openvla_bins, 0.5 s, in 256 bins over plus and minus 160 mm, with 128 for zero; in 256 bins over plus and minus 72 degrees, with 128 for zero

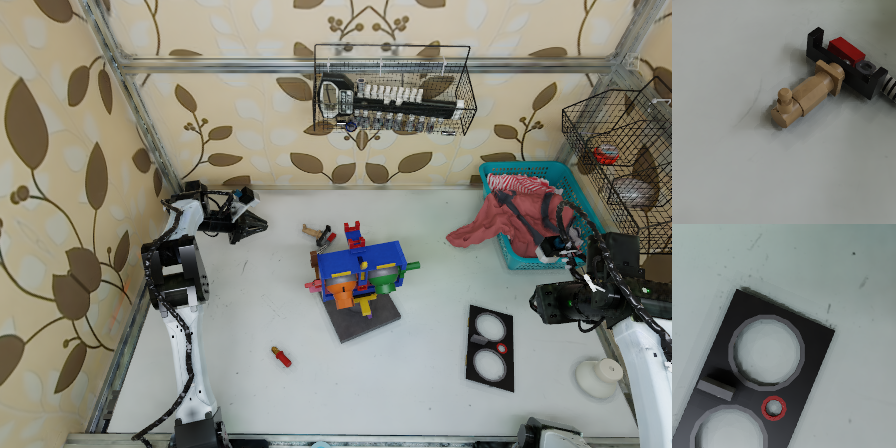R 395 150 745, -6 20 98, 99 -10 8, 29. L -199 3 1058, 86 8 51, 31 71 -63, 10. Camera 893, -2 -63 -78

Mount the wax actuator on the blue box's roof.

128 128 128 128 128 128 80 142 125 132 128 128 128 84
